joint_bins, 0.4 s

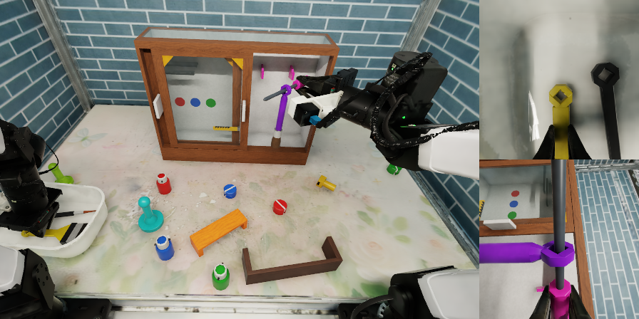R joints 10 69 38 31 -35 -88, 354 -141 301, 70 71 -1, 3 -2 100, 18. L joints 23 84 38 -43 -13 -66, 175 418 21, -7 20 -98, 100 -2 -8, 15. Camera -118 -12 522, 74 -2 -68, 1 -100 3

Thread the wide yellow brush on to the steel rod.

128 128 128 128 128 128 10 125 107 162 76 129 127 0
